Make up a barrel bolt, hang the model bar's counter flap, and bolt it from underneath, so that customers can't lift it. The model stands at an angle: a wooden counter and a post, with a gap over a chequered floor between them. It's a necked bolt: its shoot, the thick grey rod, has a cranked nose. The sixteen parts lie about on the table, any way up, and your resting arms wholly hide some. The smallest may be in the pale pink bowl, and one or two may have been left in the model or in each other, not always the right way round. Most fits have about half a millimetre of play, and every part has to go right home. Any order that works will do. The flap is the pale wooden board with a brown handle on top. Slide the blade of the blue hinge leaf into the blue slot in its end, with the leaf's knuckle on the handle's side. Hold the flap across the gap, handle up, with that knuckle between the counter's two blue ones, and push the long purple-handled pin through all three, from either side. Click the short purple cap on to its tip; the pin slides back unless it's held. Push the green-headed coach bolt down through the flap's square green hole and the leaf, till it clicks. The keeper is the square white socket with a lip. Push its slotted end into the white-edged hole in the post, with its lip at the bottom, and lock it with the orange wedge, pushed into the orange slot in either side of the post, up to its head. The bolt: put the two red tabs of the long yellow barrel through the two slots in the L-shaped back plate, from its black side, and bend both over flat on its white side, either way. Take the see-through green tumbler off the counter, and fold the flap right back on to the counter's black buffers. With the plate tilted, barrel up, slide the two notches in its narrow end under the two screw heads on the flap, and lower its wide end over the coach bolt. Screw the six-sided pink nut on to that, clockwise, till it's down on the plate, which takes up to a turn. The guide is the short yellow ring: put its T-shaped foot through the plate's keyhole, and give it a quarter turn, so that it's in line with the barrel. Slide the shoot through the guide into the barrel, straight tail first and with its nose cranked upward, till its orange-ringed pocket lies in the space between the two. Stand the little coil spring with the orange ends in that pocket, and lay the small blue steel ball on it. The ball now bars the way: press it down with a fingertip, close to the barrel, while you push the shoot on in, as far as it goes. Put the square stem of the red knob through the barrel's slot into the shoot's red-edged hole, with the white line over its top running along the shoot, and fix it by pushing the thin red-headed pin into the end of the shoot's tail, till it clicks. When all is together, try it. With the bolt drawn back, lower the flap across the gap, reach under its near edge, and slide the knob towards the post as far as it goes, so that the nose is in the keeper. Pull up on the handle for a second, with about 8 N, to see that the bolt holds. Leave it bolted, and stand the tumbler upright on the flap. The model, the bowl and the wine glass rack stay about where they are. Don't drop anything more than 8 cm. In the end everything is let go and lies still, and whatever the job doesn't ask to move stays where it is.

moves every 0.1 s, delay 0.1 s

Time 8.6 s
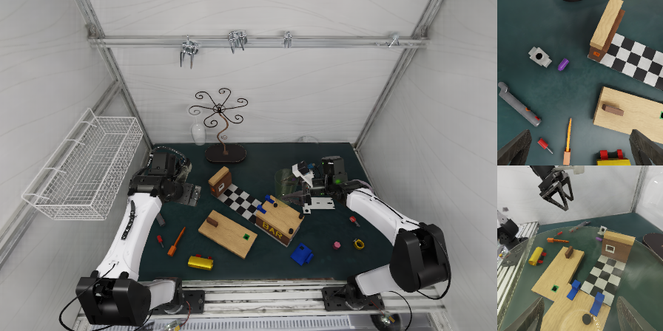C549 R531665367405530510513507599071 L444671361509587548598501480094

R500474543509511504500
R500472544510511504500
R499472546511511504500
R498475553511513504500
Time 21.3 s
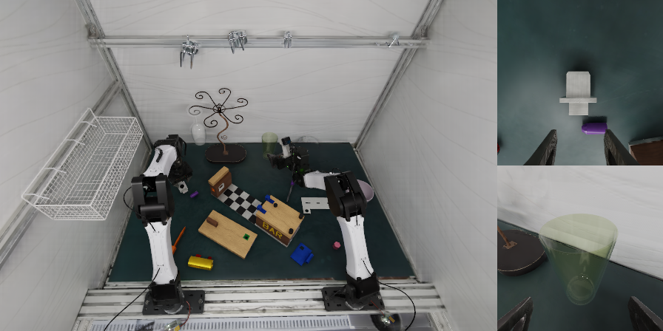C549 R535699446451527583586500551094 L427707397495600505577501564044

R500499501
R500496501
R500496501
R500496501
R500497501
R500497500
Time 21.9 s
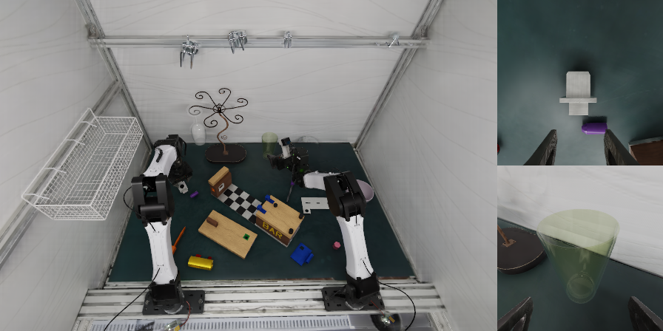C549 R535700446451527583586501551094 L427707397495600505577501564044

hold
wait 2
R502491483490498507500 L500511499499500499500
R504483467480496514500 L499523498
R505477451471494520500 L499528499
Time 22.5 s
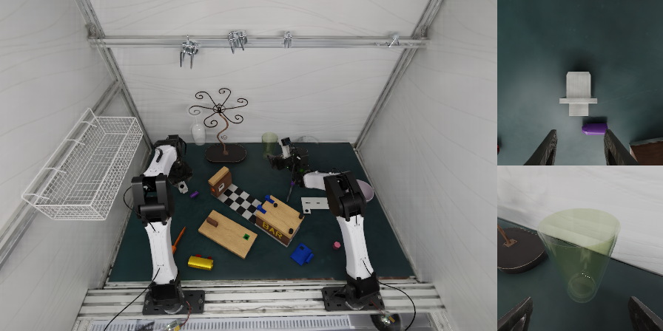C549 R535701445449530581585504552094 L427709396495600504577501564044

R506465446468494524500 L499528502
R506465444466494525500 L500519506
R505476441462493525500 L501513508503500499500
R504488437459492525500 L501506507503500499500
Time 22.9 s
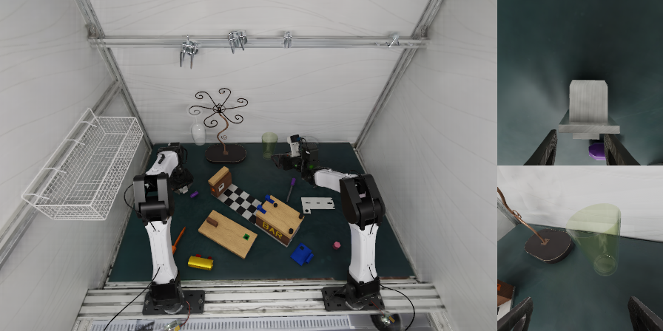C549 R537690431438539569579535551094 L426718395496600501577503564044

R504492434457491525500 L501503506
R503491432457491525500 L501500503
R503486432457491525500 L501500503
R502482431458491526500 L502500502
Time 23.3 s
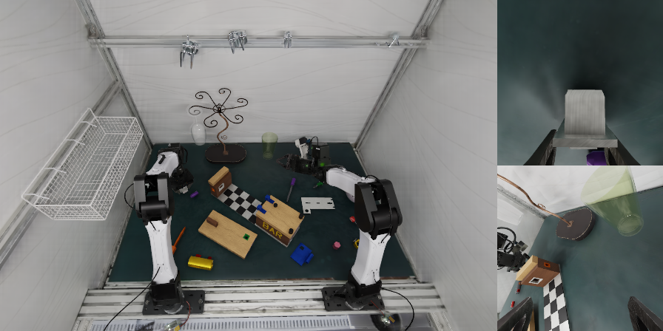C549 R540687416425545548564568536094 L426719396495600503577502564044

R502480430458490526500 L502500501
R501486446468492519500 L502500501500500499460
R499491464479495512500 L502500501500500500460
R498496477488497507500 L501500500500500500475
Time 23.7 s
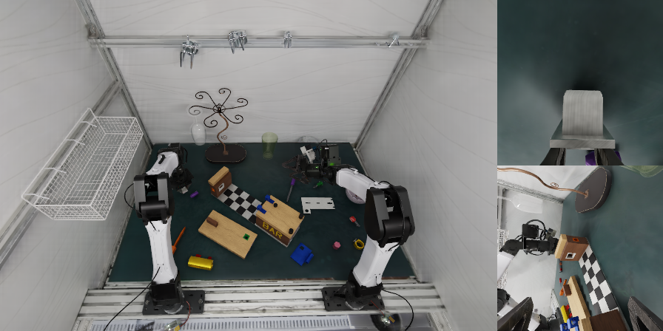C549 R541682401414542529547587513094 L426719396496600503577501564026

R499497483493498504500 L501499500500500500475
R499496486495498503500 L501499500500500500475
R500494488497498502500 L501490500
R500494491 L501480500
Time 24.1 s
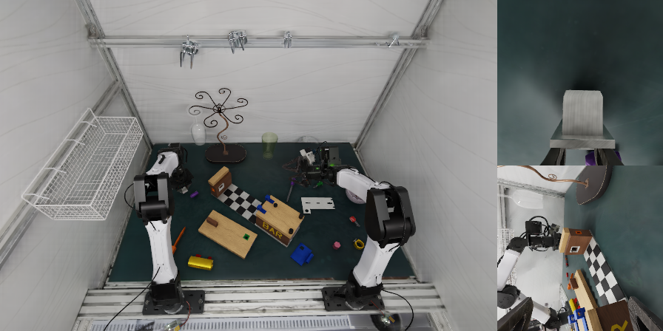C549 R541682398412541524543590507094 L426719396496600503577501564026

R500496494 L503472501501500501490
R501500497 L505466501502501503490
R501502499 L514464499509503511490
R501502501 L521462496515505520490
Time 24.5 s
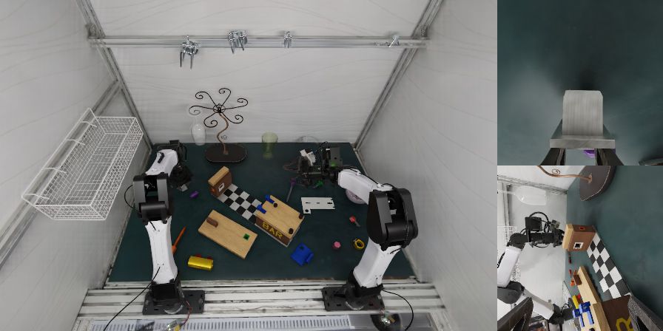C549 R541681396411540523542590506094 L426715397495600503577502564026

L531454494526507528490
L533445499536506531490
L526441499545502531490
L519440497551498529490
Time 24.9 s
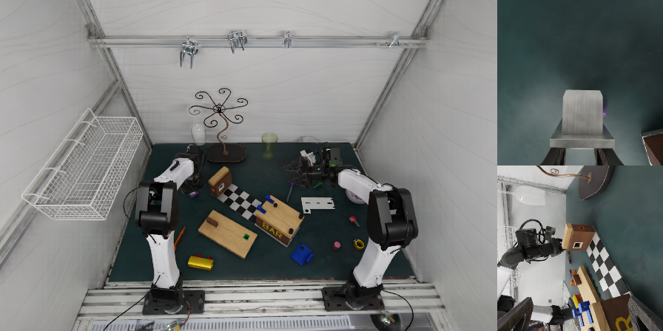C549 R541681396411540523542590506094 L439709388474595518583512554026

L514441488554495524490
L512439483557493519490
L520438488553496510490
L529438495548499502490
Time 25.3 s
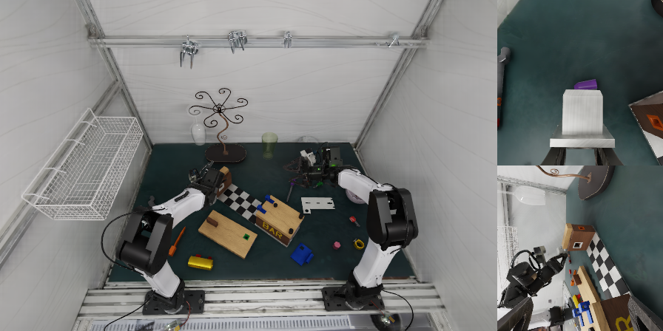C549 R541681396411540523542590506094 L447702377456572553584512553026

L544441505539504494490
L554447506530509490490
L558458508520509487490
L557467508512508486490
